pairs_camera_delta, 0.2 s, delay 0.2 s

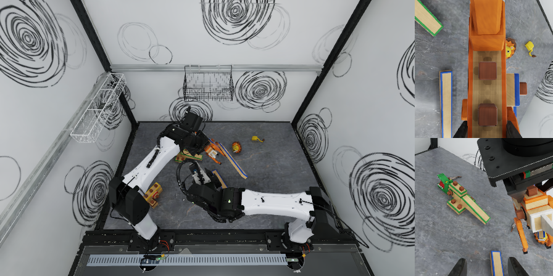R -23 147 713, -26 -43 86, 86 -51 1, 38. L -9 37 797, 42 20 89, 67 -73 -15, 32. Camera 886, 1 -64 -77

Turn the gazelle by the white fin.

R: position x=+3 y=-5 z=-4 rotation rx=+0.5 ry=-0.7 rz=+1.1 grip=-1 | L: position x=-40 y=+36 z=-4 rotation rx=-6.7 ry=-6.3 rz=+16.2 grip=-13
